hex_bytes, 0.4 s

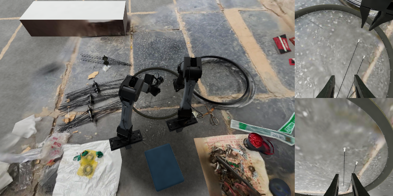R 243 1043 756, -12 99 -8, 30 -4 -95, 24. L 84 998 718, 52 75 41, 65 -4 -76, 35. Camera 1143, 0 84 54, 100 0 0

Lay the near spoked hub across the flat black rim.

89D8675DF7FC81F7FC9C27156E56DA9537DF61585A
